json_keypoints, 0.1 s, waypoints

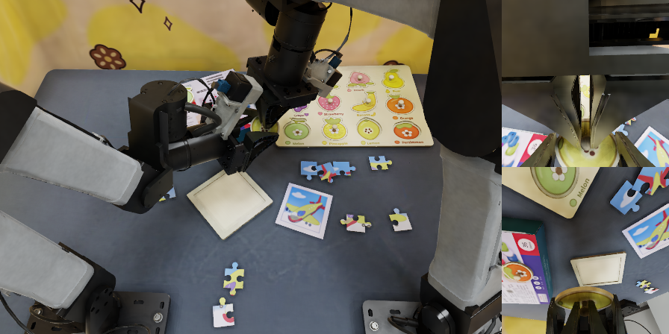R 290 1 120, -18 23 -96, -84 -54 2, 9. L 284 9 110, 53 -80 -29, -83 -55 0, 55. Camera -84 0 564, 54 5 -84, 4 -100 -3
{"right": {"points": [311.3, -26.8, 234.9, 302.4, 9.1, 119.8, 277.7, -6.8, 120.5]}, "left": {"points": [220.6, 105.0, 145.4, 252.9, -11.4, 110.3, 315.6, 30.3, 110.5]}}

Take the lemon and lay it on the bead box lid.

{"right": {"points": [310.2, -27.6, 235.3, 308.0, 12.5, 120.1, 271.0, -11.2, 120.9]}, "left": {"points": [221.9, 105.8, 145.3, 255.0, -9.6, 110.4, 314.0, 28.7, 110.4]}}
